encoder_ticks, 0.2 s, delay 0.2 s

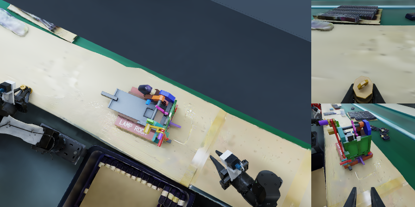R joints 27 49 33 -14 -35 -19, 209 -170 203, 37 84 -41, 91 -41 0, 23. L joints 97 101 30 -16 68 86, 129 618 28, 91 13 -38, 14 -99 -1, 27. Camera 64 -26 1053, 24 12 -96, 45 -89 0
2354,2607,2423,1889,1650,1837,23,3147,3198,2392,1871,2817,3028,27

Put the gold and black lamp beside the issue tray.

2354,2607,2423,1889,1650,1837,23,3147,3090,2418,1734,2814,3028,0
